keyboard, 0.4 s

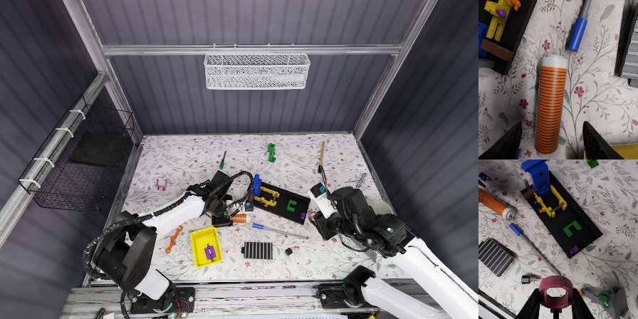R 244 684 320, -31 79 52, 86 -1 51, 34. L -35 800 382, 34 92 19, 5 18 -98, 63. Camera 872, 0 78 63, 100 0 0

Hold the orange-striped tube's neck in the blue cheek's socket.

R> x34 L> a10 f8 w4 e1 l2
